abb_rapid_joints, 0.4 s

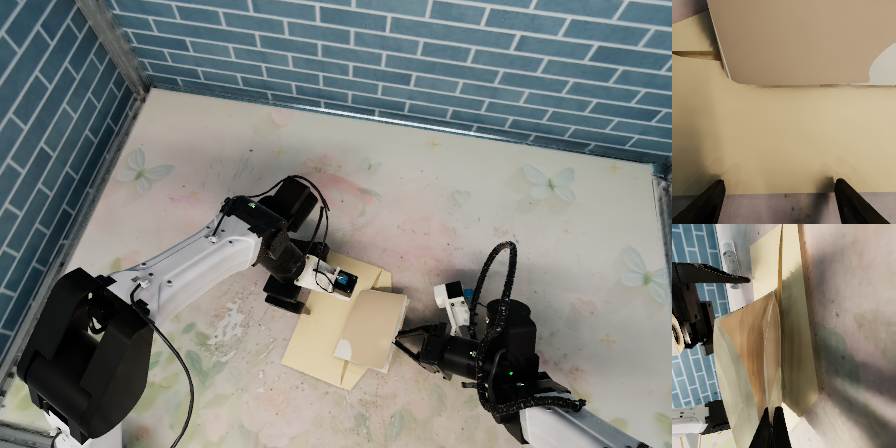R joints 18 105 37 23 -53 50, 298 -66 41, 16 89 -43, -7 -43 -90, 1. L joints -21 122 86 -49 24 79, 359 88 20, -7 -40 -91, -98 19 -1, 80. Camera 159 6 763, 41 8 -91, 19 -98 0
T_ROB_R: MoveAbsJ [18.2,105.2,36.6,22.8,-52.5,50.4], vmax, fine, tool0;
T_ROB_R: g_MoveTo 1.3;
T_ROB_L: MoveAbsJ [-21.3,122.2,86.3,-49.2,24.0,78.5], vmax, fine, tool0;
T_ROB_L: g_MoveTo 79.8;

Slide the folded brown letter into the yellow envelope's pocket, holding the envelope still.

T_ROB_R: MoveAbsJ [20.2,108.1,37.1,27.5,-51.0,53.8], vmax, fine, tool0;
T_ROB_R: g_MoveTo 0.2;
T_ROB_L: MoveAbsJ [-21.7,123.5,86.2,-49.4,23.5,78.6], vmax, fine, tool0;
T_ROB_L: g_MoveTo 80.1;
